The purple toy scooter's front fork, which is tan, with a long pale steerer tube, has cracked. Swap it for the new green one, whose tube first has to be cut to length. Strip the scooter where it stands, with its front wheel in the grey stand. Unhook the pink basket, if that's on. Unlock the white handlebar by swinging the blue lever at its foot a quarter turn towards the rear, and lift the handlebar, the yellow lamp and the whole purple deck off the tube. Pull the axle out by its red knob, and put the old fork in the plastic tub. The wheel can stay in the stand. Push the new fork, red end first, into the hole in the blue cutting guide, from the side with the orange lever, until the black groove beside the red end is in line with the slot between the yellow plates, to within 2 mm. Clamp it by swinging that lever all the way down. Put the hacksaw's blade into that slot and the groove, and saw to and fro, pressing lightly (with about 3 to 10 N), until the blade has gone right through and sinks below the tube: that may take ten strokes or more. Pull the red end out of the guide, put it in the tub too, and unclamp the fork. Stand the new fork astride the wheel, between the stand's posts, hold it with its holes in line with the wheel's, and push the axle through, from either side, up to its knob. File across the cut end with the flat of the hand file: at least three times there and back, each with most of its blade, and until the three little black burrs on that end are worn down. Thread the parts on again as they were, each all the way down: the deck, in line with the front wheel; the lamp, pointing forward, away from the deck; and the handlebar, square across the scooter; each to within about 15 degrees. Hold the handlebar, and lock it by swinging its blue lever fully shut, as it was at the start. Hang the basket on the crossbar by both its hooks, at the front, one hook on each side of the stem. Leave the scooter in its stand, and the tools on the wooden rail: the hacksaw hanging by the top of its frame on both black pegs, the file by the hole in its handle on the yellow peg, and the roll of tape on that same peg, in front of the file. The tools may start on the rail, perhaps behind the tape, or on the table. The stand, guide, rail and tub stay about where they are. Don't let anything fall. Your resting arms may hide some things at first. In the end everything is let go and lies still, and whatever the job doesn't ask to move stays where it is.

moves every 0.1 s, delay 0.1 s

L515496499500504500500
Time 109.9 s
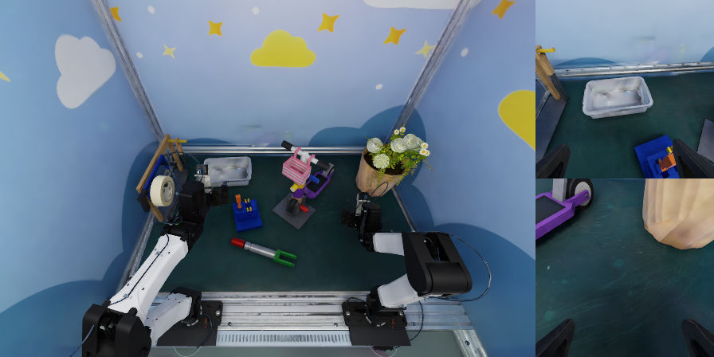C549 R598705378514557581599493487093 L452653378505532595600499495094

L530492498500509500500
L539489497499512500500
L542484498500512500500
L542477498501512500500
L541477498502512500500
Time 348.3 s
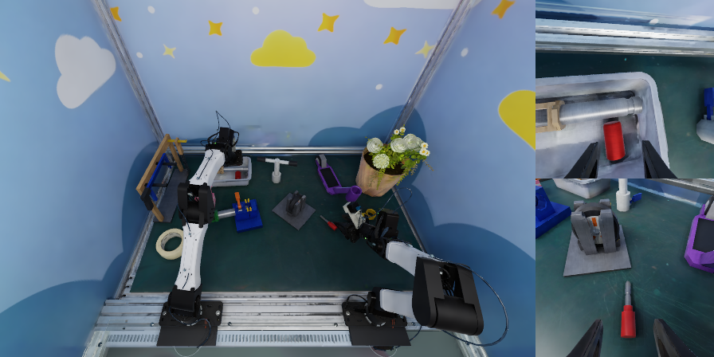C549 R574696364444548567577500564043 L465691437513584553599485500039

L504484446492493504500
L503482464497494503500
L501484467498493503500
L499489465497492503500
L499494455494491504500
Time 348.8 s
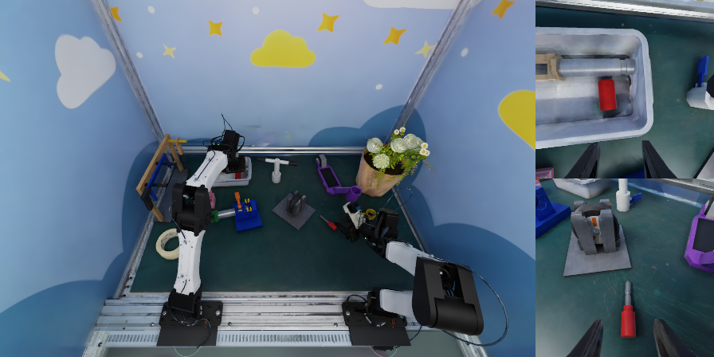C549 R574696364444548567577500564043 L467688422508588547599488505039

L498491468496493503500
L501487467497493503500
L500489462496492504500
L499492451493491505500
L498492462494493504500
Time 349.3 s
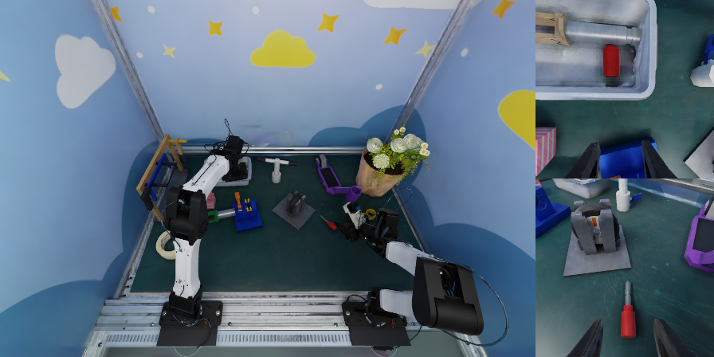C549 R574696364444548567577500564043 L469686409502590543599492512039

L497492465495493504500
L495494466495493504500
L494498463494493504500
L495496466494493504500
L497495471496494504500
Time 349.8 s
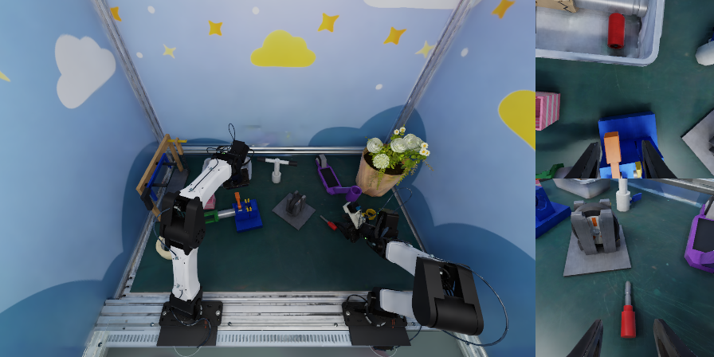C549 R574696364444548567577500564043 L471683397497592538598495518039

L496496475496495504500
L493501479496495504500
L492504484497496503500
L492507487497496503500
L493507488497497503500
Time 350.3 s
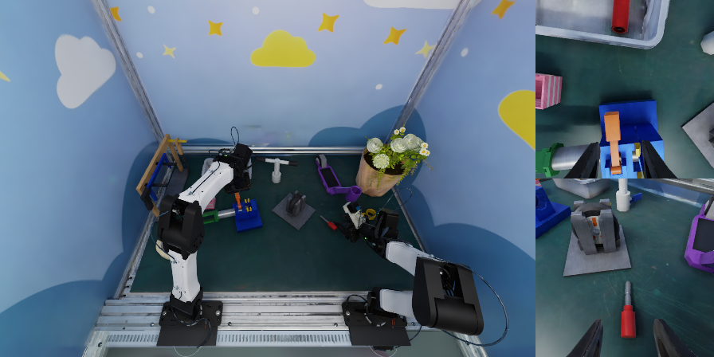C549 R574696364444548567577500564043 L471685392495594535598498522039

L495505491499497503500
L495504492499498503500
L496502493
L495498495
L495497495
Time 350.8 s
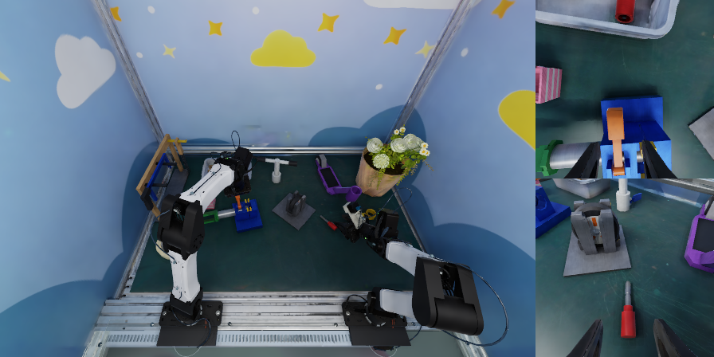C549 R574696364444548567577500564043 L470687391494594533597499522039

L495497495
L495497495
L496498495
L497498496
L498499497
L499501498
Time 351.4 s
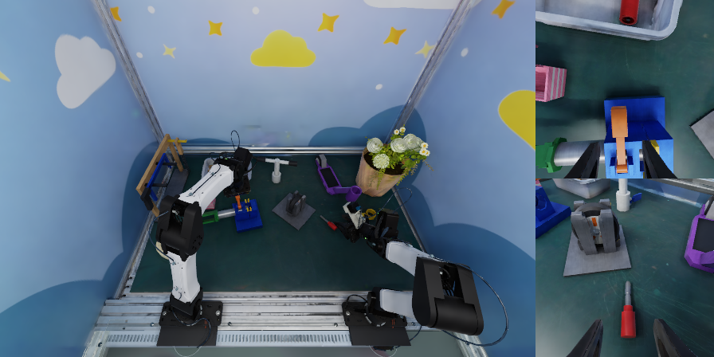C549 R574696364444548567577500564043 L469686391492594534597500524039

L499501498
hold
hold
hold
hold
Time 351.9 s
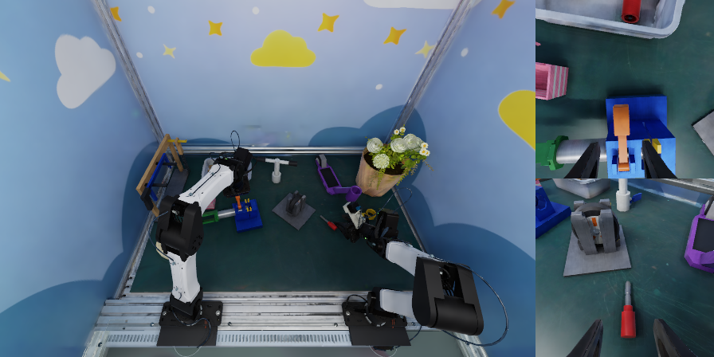C549 R574696364444548567577500564043 L469687390491594533597501524039

hold
L500507503
L500514506
L500514506
L500517508
L501518510
L501520510
L500518510
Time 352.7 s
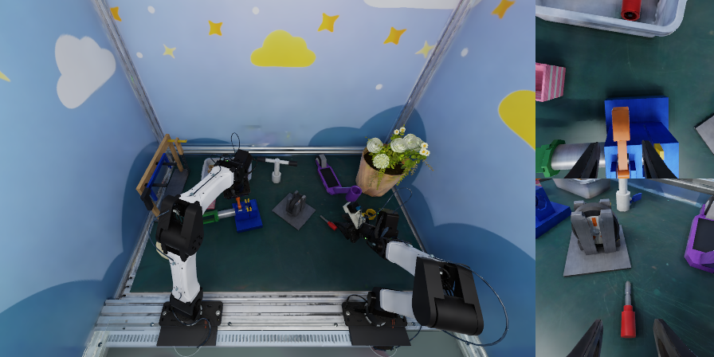C549 R574696364444548567577500564043 L470689391492593535597500524039

L500520509500500500500
L499522509
L498523508
L498520509
L498520509
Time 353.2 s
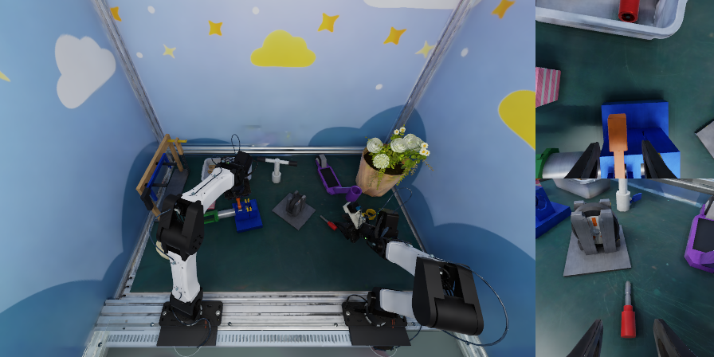C549 R574696364444548567577500564043 L470692392492593536597499524039

L498521509
L498520507
L498518506
L498516505
L498514505
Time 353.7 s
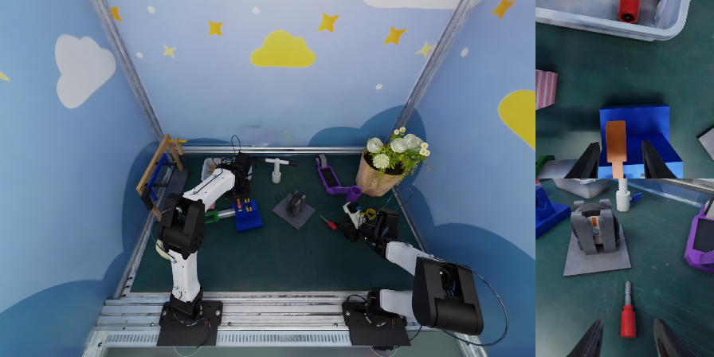C549 R574696364444548567577500564043 L470693393492593536597499524039

L497515505
L497515505
L498513504
L499508502
L501502501
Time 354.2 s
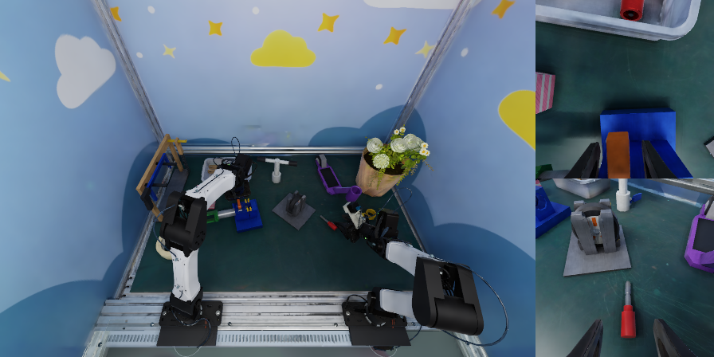C549 R574696364444548567577500564043 L469697394491594534597500524039

hold
hold
L501499499500500499495
L501499499500500499495
L500499499500500499494
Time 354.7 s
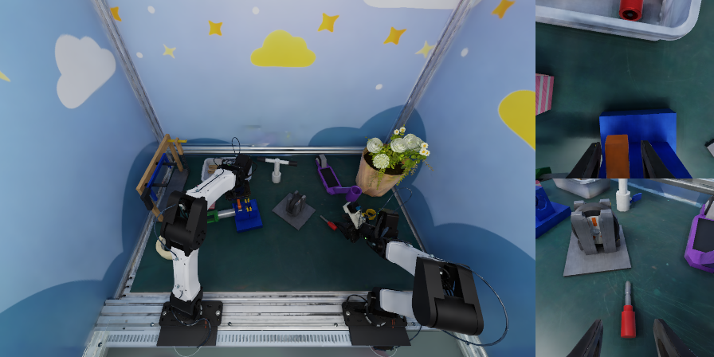C549 R574696364444548567577500564043 L469697394491593535597500524035

L501499499500500499494
L501499499500500499494
L501498500500500500494
L501498500500500500494
L500498500500500500494
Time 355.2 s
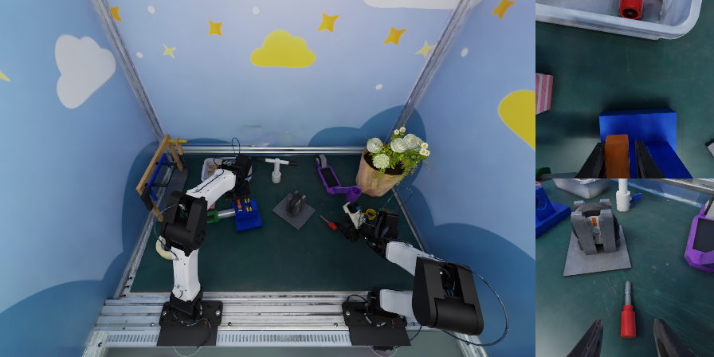C549 R574696364444548567577500564043 L469697394492594534597500524025

L500498500500500500494
L500498500500500500494
L500498500500500500494
L501498500500500500494
L502498500500500500494
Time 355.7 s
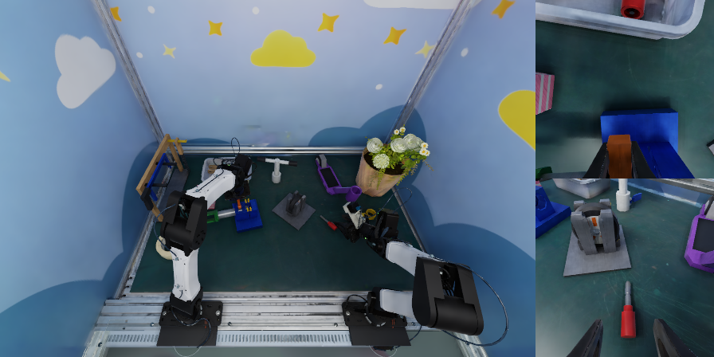C549 R574696364444548567577500564043 L469697394491594534597500524018

L502498500500500500495
L501498501500500500495
L501498501500500500507
hold
L501498501
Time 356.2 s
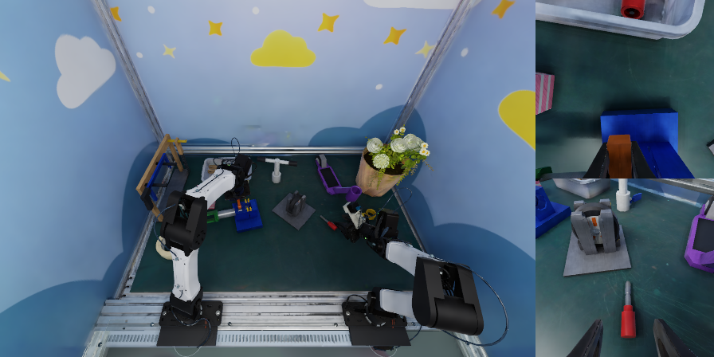C549 R574696364444548567577500564043 L469697394491594534597501524018

hold
hold
hold
hold
hold
